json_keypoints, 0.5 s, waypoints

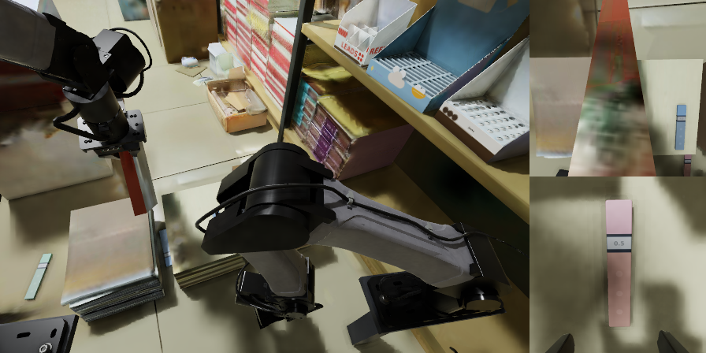R 82 -100 63, 17 5 -98, 22 -97 -1, 61. L 336 190 363, 29 6 -95, 20 -98 0, 23. Camera -81 -2 761, 63 -15 -76, -15 -99 8
{"right": {"points": [61.4, -106.1, 180.9, 73.2, -60.3, 63.5, 91.2, -139.0, 62.3]}, "left": {"points": [300.9, 182.9, 477.6, 340.7, 169.3, 363.1, 331.9, 211.6, 363.2]}}

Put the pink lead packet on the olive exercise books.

{"right": {"points": [63.4, -106.2, 173.1, 74.1, -61.1, 55.1, 92.2, -140.8, 54.6]}, "left": {"points": [302.5, 181.1, 470.0, 340.4, 179.3, 355.7, 336.3, 198.9, 355.8]}}
